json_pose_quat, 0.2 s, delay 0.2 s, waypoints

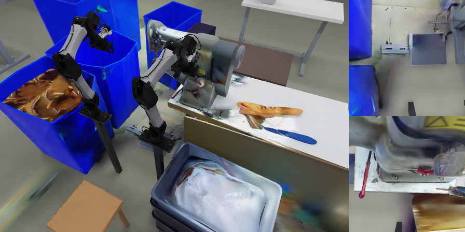R 278 -279 307, 49 -2 -87, 0 -100 2, 92. L 271 267 306, 47 -3 -88, -2 -100 2, 92. Camera -596 -645 1021, 59 30 -75, 45 -89 0
{"right": {"position": [0.278, -0.279, 0.307], "rotation": [0.008, 0.968, 0.001, 0.252], "gripper": 0.092}, "left": {"position": [0.271, 0.267, 0.306], "rotation": [0.012, 0.970, -0.009, 0.244], "gripper": 0.092}}

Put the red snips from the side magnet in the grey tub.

{"right": {"position": [0.274, -0.257, 0.267], "gripper": 0.083}}
